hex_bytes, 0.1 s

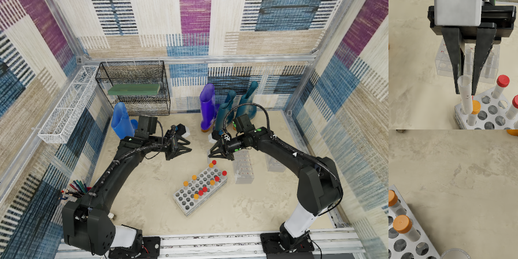R 62 691 421, -86 50 -9, -6 7 100, 14. L -35 615 411, 87 45 22, 22 4 -97, 29. Camera 887, -1 78 63, 100 1 0

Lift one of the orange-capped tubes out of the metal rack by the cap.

7AF80675E77D804845E2D7B98297E6800800800B05
